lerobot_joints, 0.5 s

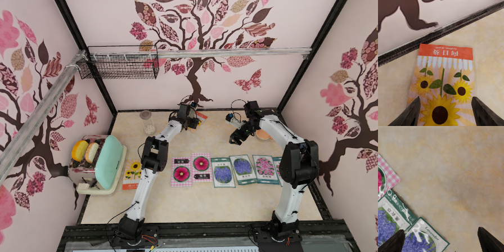R joints 9 113 96 -55 -16 -38, 436 -190 121, 25 32 -92, 76 -65 -2, 93. L joints -21 153 132 -22 7 5, 626 35 43, 64 -37 -67, -50 -86 0, 67. Camera -119 67 888, 64 -1 -77, -2 -100 -1
{"right_j1.pos": 8.8, "right_j2.pos": 113.0, "right_j3.pos": 95.9, "right_j4.pos": -54.9, "right_j5.pos": -15.9, "right_j6.pos": -38.2, "right_grip.pos": 100, "left_j1.pos": -21.0, "left_j2.pos": 152.7, "left_j3.pos": 132.4, "left_j4.pos": -21.7, "left_j5.pos": 7.1, "left_j6.pos": 5.4, "left_grip.pos": 72}

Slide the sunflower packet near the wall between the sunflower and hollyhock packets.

{"right_j1.pos": 8.8, "right_j2.pos": 113.0, "right_j3.pos": 95.9, "right_j4.pos": -54.9, "right_j5.pos": -15.9, "right_j6.pos": -38.2, "right_grip.pos": 100, "left_j1.pos": -20.6, "left_j2.pos": 154.4, "left_j3.pos": 127.8, "left_j4.pos": -19.5, "left_j5.pos": 7.1, "left_j6.pos": 5.9, "left_grip.pos": 71}
